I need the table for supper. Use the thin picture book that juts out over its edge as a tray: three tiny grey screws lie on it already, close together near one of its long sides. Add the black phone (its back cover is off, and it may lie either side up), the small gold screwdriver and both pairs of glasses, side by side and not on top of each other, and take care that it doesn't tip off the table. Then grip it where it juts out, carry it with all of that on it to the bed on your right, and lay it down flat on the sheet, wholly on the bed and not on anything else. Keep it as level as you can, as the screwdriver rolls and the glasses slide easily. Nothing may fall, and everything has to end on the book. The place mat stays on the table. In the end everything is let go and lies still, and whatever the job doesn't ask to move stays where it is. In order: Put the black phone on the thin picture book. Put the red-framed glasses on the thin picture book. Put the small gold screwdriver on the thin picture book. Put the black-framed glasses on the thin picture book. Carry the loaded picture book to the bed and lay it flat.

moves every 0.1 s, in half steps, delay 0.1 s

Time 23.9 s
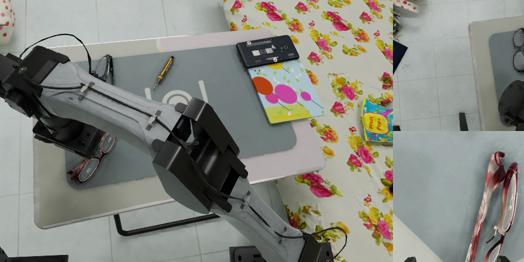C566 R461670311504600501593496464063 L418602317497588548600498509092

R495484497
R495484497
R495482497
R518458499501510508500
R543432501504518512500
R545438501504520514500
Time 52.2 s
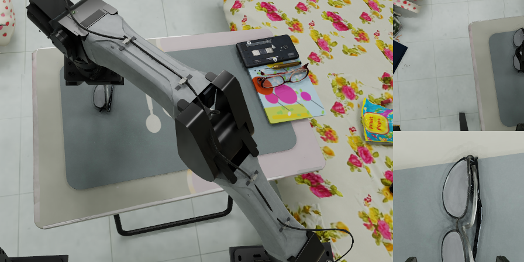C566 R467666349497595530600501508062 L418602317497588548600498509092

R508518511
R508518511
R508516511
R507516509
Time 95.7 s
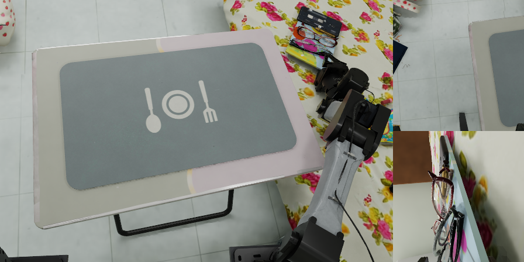C566 R630722411507528596500596471049 L418602317497588548600498509092

R504502447493498497500
R495502442495496497500
R497504440494498499500
R499486441490498500500
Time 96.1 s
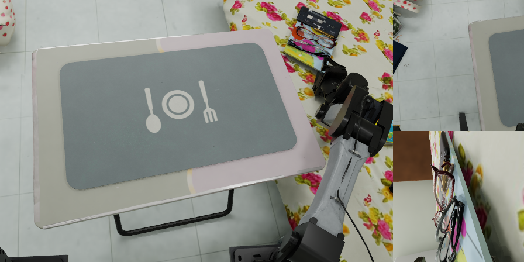C566 R627721405506528596502596472049 L418602317497588548600498509092

R499468443486500502500
R505436457480504501500
R512402476479508497500
R514370496485506492500
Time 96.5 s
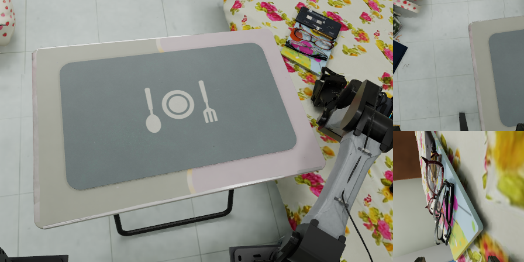C566 R624720395504541591496591459049 L418602317497588548600498509092

R511356506490502489500
R505386503493500491500
R499422496491500493500
R494464491491500495500
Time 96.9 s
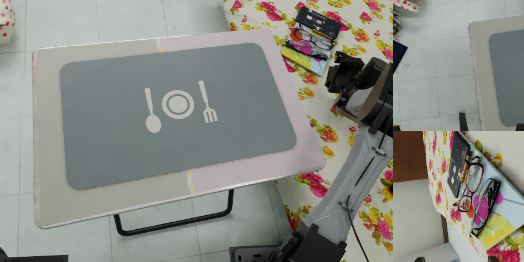C566 R626700397506543590499590457049 L418602317497588548600498509092

R494484491493500497500
R496496490494502499500
R498500490
R498506490494502501500
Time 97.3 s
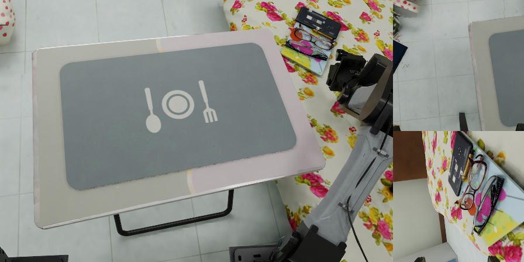C566 R626700397506545589499589455049 L418602317497588548600498509092

R496510490494502503500
R496514488495504505500
R496520488493504505500
R496520488493504505500
R494520489493502505500
R494520489493502505500
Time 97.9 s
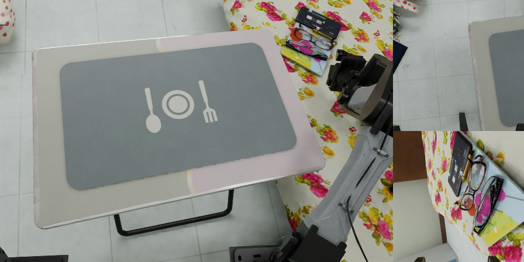C566 R626700397507545589499589455049 L418602317497588548600498509092

R494520489493502505500
R494520489493502505500
R494520489493502505500
R494520489494502503500
R496516490
R497512492
R499508494
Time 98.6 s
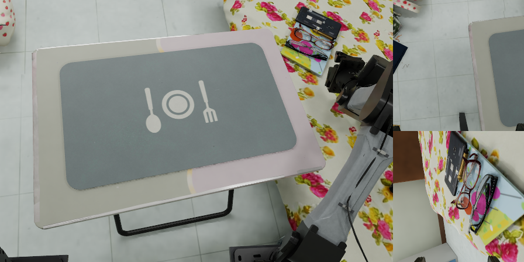C566 R625701396506546588497589454049 L418602317497588548600498509092

R499510494
R499508496
R499508496
R499508496
R499508496
R499508496
R499508496
R499506496
R498506498
R500504498
hold
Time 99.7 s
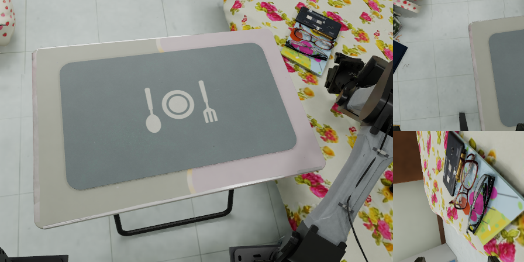C566 R625702395507547588497588453049 L418602317497588548600498509092

hold
R500504498
hold
hold
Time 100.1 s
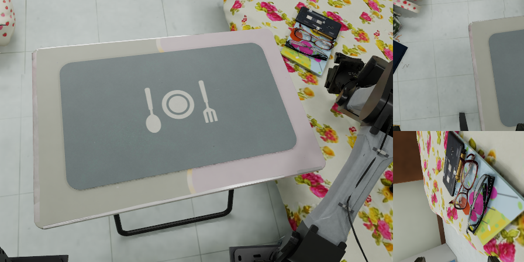C566 R625702395507547588497588453049 L418602317497588548600498509092

hold
hold
hold
hold
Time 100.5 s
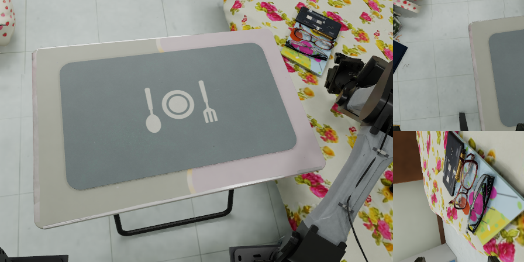C566 R625702395507547588497588453049 L418602317497588548600498509092

hold
hold
hold
hold
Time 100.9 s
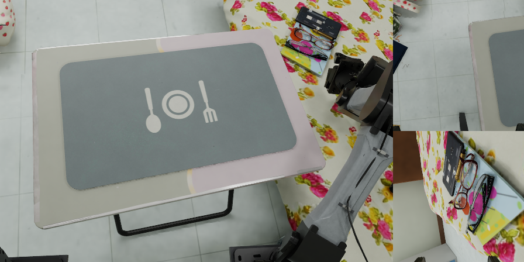C566 R625702395507547588497588453049 L418602317497588548600498509092

done
